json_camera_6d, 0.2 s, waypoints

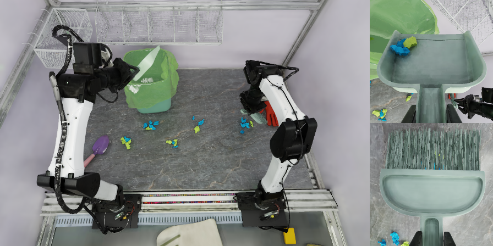R 282 -54 919, 5 46 89, 44 79 -43, 22. L -177 -171 713, 46 -30 83, 67 -49 -55, 26. Camera 935, 1 -48 -88
{"right": {"position": [0.282, -0.054, 0.919], "rotation": [0.899, -0.409, 0.159, 0.435, 0.788, -0.435], "gripper": 0.022}, "left": {"position": [-0.177, -0.171, 0.713], "rotation": [-0.576, -0.817, 0.020, 0.675, -0.489, -0.552], "gripper": 0.026}}

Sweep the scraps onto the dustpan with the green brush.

{"right": {"position": [0.282, -0.054, 0.918], "rotation": [0.901, -0.401, 0.166, 0.432, 0.790, -0.435], "gripper": 0.001}, "left": {"position": [-0.178, -0.191, 0.705], "rotation": [-0.796, -0.559, 0.232, 0.413, -0.782, -0.467], "gripper": 0.000}}
